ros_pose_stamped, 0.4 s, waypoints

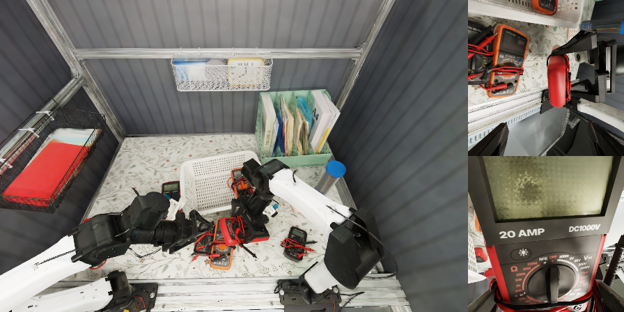R 167 -82 157, -40 47 -79, -88 -42 20, 87. L 130 42 226, 17 -71 -68, 16 -66 73, 80. Camera -52 -58 798, 63 -1 -77, -2 -100 0
right_pose: {position: {x: 0.1666, y: -0.0816, z: 0.1565}, orientation: {x: -0.784, y: 0.530, z: 0.313, w: 0.086}}
right_gripper: {position: 0.0867}
left_pose: {position: {x: 0.1299, y: 0.0416, z: 0.2263}, orientation: {x: 0.911, y: 0.109, z: 0.045, w: 0.395}}
left_gripper: {position: 0.0804}

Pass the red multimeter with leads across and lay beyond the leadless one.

right_pose: {position: {x: 0.1614, y: -0.0634, z: 0.1697}, orientation: {x: -0.761, y: 0.541, z: 0.342, w: 0.107}}
right_gripper: {position: 0.0470}
left_pose: {position: {x: 0.1345, y: 0.0242, z: 0.2224}, orientation: {x: 0.901, y: 0.121, z: 0.048, w: 0.415}}
left_gripper: {position: 0.0802}
